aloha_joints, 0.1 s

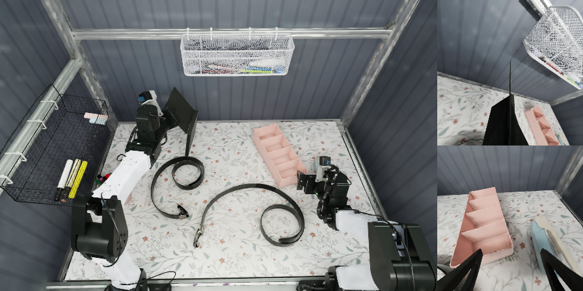R joints -1 82 24 33 -3 1, 384 -308 97, 91 3 -42, 1 -100 -4, 94. L joints -8 99 79 8 4 -33, 539 209 296, 95 -22 -21, -7 -83 55, 2. Camera -111 44 898, 62 0 -78, -1 -100 -1
[-0.142, 1.727, 1.381, 0.132, 0.069, -0.575, 0.02, -0.023, 1.431, 0.423, 0.571, -0.056, 0.015, 1.00]

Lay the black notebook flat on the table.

[-0.204, 1.890, 1.366, 0.413, 0.021, -0.561, 0.00, -0.023, 1.431, 0.423, 0.571, -0.056, 0.015, 1.00]
